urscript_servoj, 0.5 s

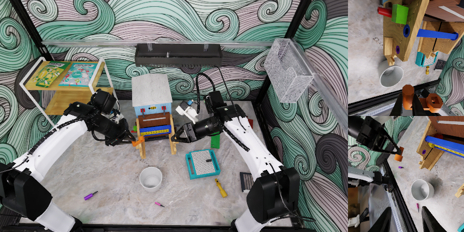R joints 17 93 87 -62 -56 -10, 287 -71 277, -3 85 -52, 61 -39 -69, 42. L joints -19 93 89 -67 28 -43, 306 107 230, 12 -54 -83, 26 -79 55, 13. Camera -124 -68 885, 65 1 -76, 1 -100 0
servoj([0.3017, 1.6188, 1.5181, -1.0894, -0.9760, -0.1686]) # right
rq_move(140) # right
servoj([-0.3375, 1.6211, 1.5553, -1.1655, 0.4851, -0.7469]) # left
rq_move(218) # left

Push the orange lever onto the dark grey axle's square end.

servoj([0.2999, 1.6242, 1.5251, -1.0865, -0.9647, -0.1700]) # right
rq_move(138) # right
servoj([-0.4106, 1.6195, 1.6140, -1.0648, 0.6017, -0.4229]) # left
rq_move(255) # left
